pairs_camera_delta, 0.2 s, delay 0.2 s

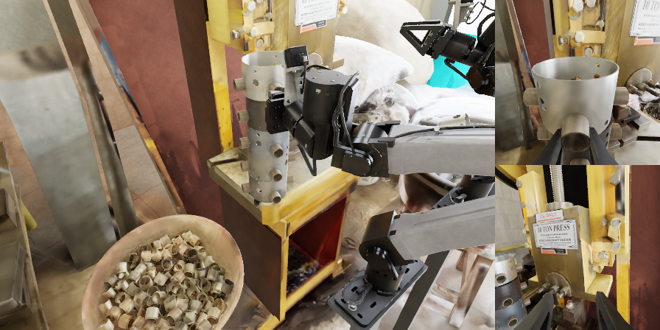R 379 -324 733, -87 -45 21, 44 -49 75, 44. L 61 -141 617, -29 -57 77, 96 -21 20, 25. Camera 568, -5 -80 -59

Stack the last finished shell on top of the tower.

R: position x=+0 y=+0 z=+0 rotation rx=+0.0 ry=+0.0 rz=+0.1 grip=+1 | L: position x=+3 y=-1 z=+3 rotation rx=+0.0 ry=+0.7 rz=+0.7 grip=-25
